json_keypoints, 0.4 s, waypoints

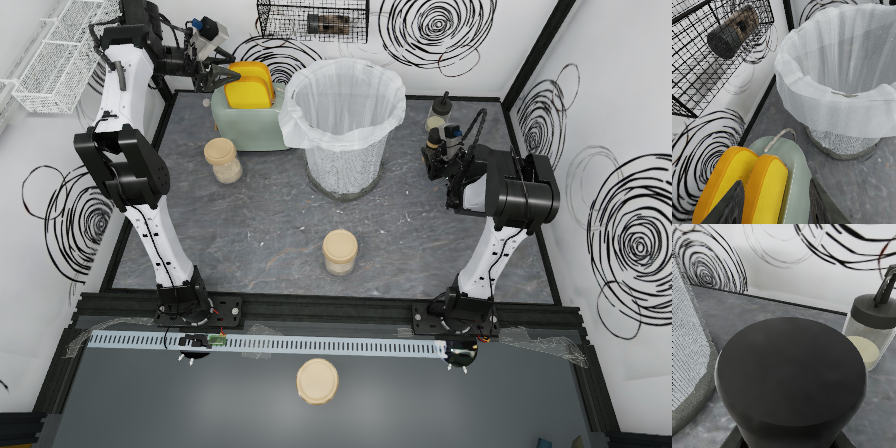R 451 -272 97, 88 40 -27, 41 -91 -3, 38. L 482 228 322, 40 -81 -42, -91 -33 -23, 46. Camera -199 -24 863, 47 1 -88, 3 -100 1
{"right": {"points": [346.1, -320.3, 128.9, 439.5, -245.8, 97.6, 463.2, -298.9, 95.9]}, "left": {"points": [433.1, 325.1, 372.4, 451.6, 216.8, 314.0, 511.8, 238.8, 329.4]}}

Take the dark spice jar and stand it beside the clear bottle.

{"right": {"points": [401.7, -346.4, 89.7, 512.9, -302.8, 63.3, 521.0, -349.3, 62.9]}, "left": {"points": [488.8, 370.2, 322.3, 508.4, 260.8, 266.3, 568.4, 285.2, 278.3]}}
